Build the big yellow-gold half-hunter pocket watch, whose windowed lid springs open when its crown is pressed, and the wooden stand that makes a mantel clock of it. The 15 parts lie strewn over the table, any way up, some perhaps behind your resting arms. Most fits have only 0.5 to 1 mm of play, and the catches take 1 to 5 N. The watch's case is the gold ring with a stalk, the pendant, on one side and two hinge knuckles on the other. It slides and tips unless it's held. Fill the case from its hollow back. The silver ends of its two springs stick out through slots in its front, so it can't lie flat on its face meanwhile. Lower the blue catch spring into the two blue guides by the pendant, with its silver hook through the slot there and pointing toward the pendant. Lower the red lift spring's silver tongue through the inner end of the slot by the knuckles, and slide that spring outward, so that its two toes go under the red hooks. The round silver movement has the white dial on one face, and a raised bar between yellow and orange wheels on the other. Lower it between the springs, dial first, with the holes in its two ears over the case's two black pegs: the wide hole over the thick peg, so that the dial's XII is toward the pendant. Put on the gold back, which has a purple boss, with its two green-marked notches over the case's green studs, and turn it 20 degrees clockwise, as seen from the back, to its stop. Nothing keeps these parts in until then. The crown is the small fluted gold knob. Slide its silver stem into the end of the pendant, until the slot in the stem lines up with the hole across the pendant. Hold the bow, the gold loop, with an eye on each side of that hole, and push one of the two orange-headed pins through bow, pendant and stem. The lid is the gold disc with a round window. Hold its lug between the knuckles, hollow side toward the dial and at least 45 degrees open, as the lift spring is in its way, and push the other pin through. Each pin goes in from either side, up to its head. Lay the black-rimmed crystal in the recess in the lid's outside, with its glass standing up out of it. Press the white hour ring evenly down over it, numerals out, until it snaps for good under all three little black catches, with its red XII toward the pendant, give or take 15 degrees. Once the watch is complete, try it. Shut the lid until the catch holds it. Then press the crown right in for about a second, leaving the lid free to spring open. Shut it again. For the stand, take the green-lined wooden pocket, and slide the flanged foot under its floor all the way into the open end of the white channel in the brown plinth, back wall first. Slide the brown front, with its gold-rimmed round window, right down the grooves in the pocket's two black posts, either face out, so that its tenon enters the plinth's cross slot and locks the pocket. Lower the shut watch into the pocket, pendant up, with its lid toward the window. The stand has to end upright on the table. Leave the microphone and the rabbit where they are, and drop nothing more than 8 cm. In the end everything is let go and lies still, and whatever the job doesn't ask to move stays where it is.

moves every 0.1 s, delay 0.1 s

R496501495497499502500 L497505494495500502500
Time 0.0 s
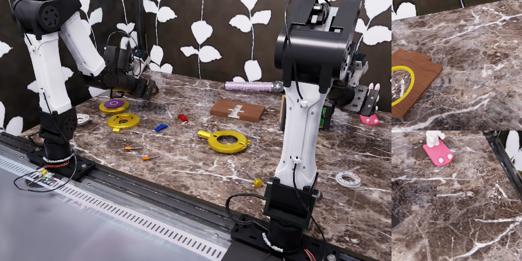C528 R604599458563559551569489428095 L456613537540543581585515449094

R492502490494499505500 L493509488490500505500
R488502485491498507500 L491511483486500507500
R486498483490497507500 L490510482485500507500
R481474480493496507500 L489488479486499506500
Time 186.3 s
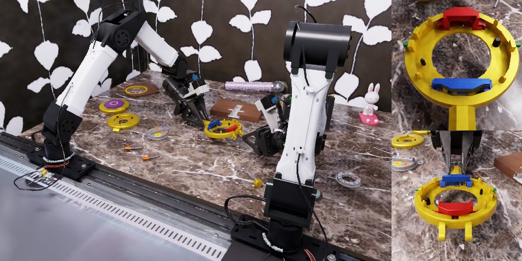C528 R536618457439529574577499564052 L507626491558544432424499435021

hold
hold
hold
hold
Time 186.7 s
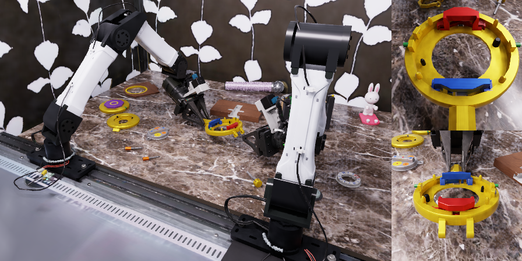C528 R536618457439529574577499564052 L508625490559542431425499434021

hold
hold
hold
hold
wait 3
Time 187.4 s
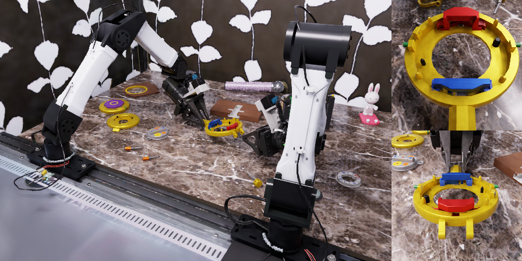C528 R536618457439529574577499564052 L508626490559542431425499434021

R499499506501501499500
R499498512502502498500
R493501516502501499500
R488503517
R488504516501499499500
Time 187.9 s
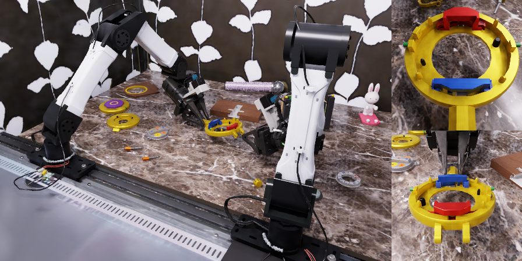C528 R535618459440529575578499563052 L508626490559542431425499434021

R491502516
R494500517502500499500
R495501514
R494503513
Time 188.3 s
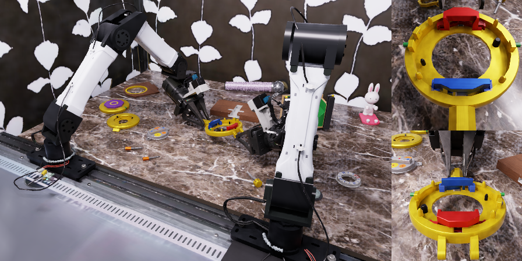C528 R532619461439530574577499564052 L508626490559542431425499434021

R494503512501499500500
R492503512
R492503512
R494502510
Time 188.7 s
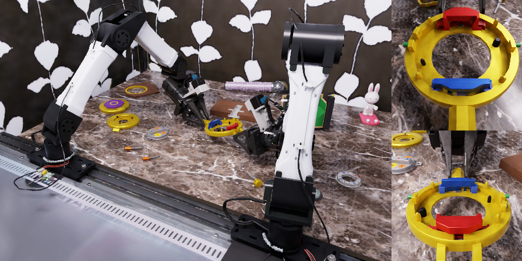C528 R530620463439530573577500564052 L508626490559542431425499434021

R496501509
R498499509
R498499508
R498500508
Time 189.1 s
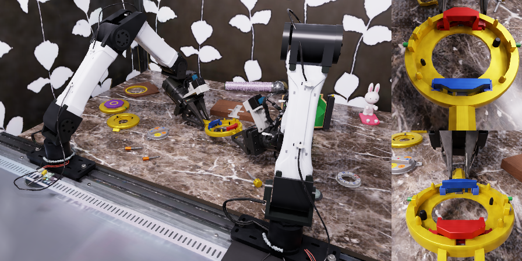C528 R530621463439530573577500564052 L508626490559542432425499434021

R498500507
R498500506
R499499503
hold
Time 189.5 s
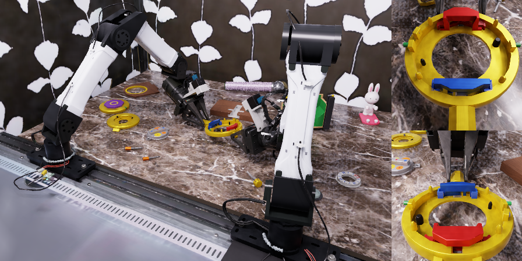C528 R529621465439530573576499564052 L508626490559542432425499434021

hold
R500501500500499500468
R500501500499499500468
R500501500499499500483
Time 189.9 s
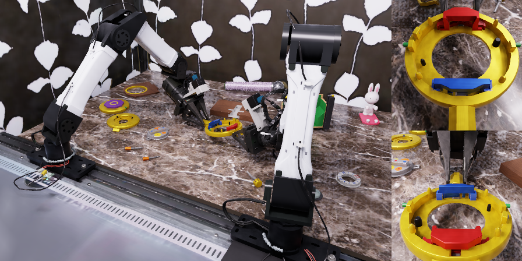C528 R529621465439529573576499564036 L508626490559542432425499434021

R500501499499500500487
R500501499499500500487
R500501499499500500487
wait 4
L500499500500500500514
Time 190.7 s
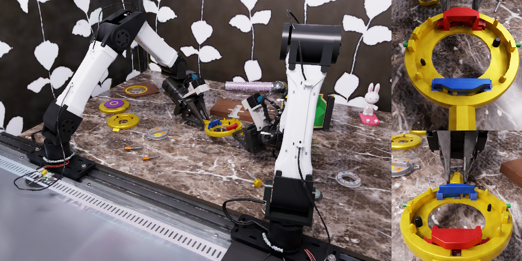C528 R529621466438529573576499565035 L508626490559542432425499434021

L500499500500500500514
L500499500500500500511
R500494501504499499490
R500491502506499499490
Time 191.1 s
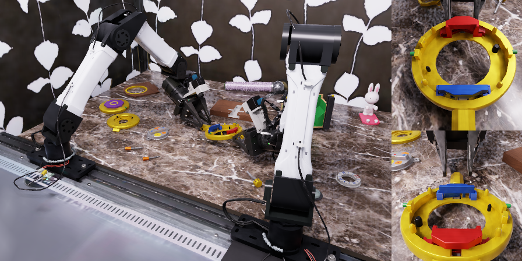C528 R529623465439533572577503564035 L508626490559542431425499434033

R500491502506499499490
R500492502505499499490
R500493501504499499490
R499495500503499500490
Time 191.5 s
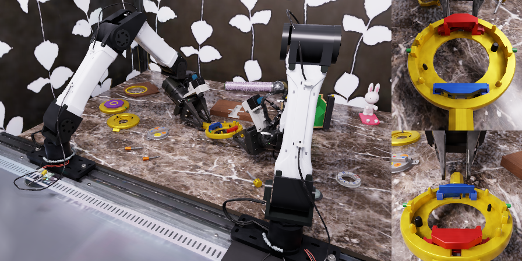C528 R529622465439532573577501564035 L508626490559542431425498434033

R499496500
R499497500
R499499499
hold
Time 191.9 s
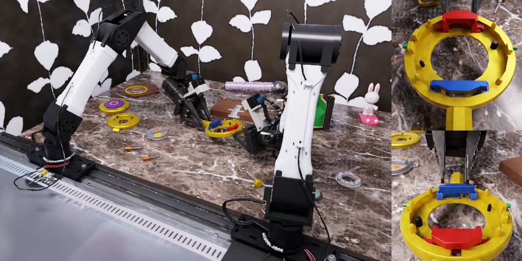C528 R529621466439530573577498564035 L508626490559542431425498434033

hold
hold
hold
hold
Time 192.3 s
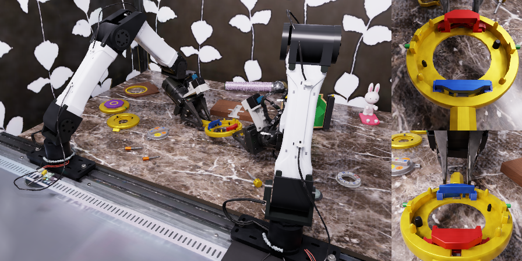C528 R529621465438530573576498565035 L508626490559542432425499434033

hold
L500498500
L500496500
L500492501502500499500
L499488501502500498500
R500500501501501500490 L499484501503500497500
R501500503 L499483499504500497500
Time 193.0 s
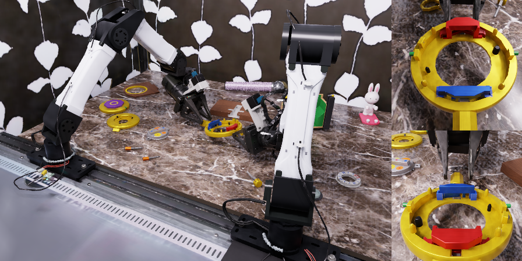C528 R529621465438530573576498565035 L508622491560542432425501434033

R500504503 L499488504504495502494
R500509502 L499495509505489507494
R500512501 L494503508504484513500
R500511501 L488507506503482517500
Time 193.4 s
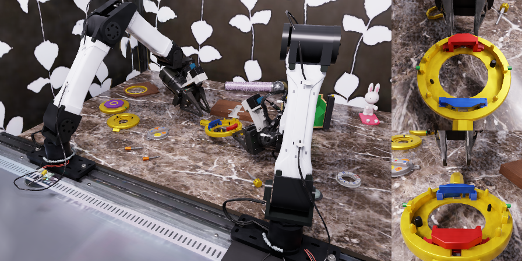C528 R529622466438529574576498565035 L507617491563545437428503431028

R500508501499500500490 L485509504502480520500
R500507501498500500490 L485510505503479520500
R500506501 L484511506503478521500
R500506501 L484512507503478521500
